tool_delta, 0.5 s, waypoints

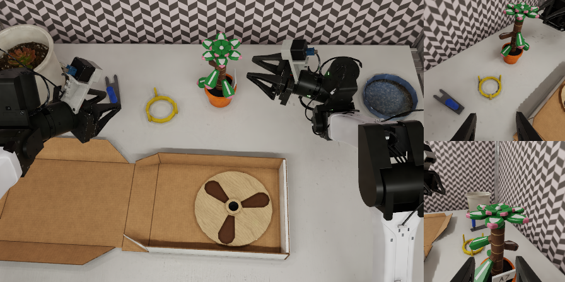R 94 690 537, -95 -7 31, 31 0 95, 42. L -211 658 427, 61 48 63, 72 -1 -69, 43. Camera 851, 0 89 46, 100 0 0

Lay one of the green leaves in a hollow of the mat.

R490507499496501503499 L500500500500500500499
